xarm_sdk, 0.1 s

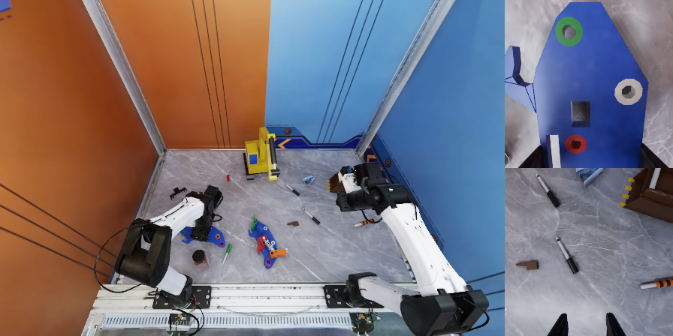R 267 -274 219, 47 6 -88, 14 -99 0, 30. L 230 262 44, 3 20 -98, 99 -15 0, 71. Camera -128 55 874, 65 0 -76, 0 -100 0
right.set_servo_cartesian([267.0, -273.8, 218.5, 179.9, -28.1, 7.8])
right.set_gripper_position(269)
left.set_servo_cartesian([230.4, 261.8, 44.4, -179.8, -11.4, 81.6])
left.set_gripper_position(628)

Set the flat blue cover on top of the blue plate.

right.set_servo_cartesian([267.0, -273.9, 218.6, 179.9, -28.1, 7.8])
right.set_gripper_position(274)
left.set_servo_cartesian([233.3, 202.9, 63.3, -179.5, -11.6, 64.5])
left.set_gripper_position(261)
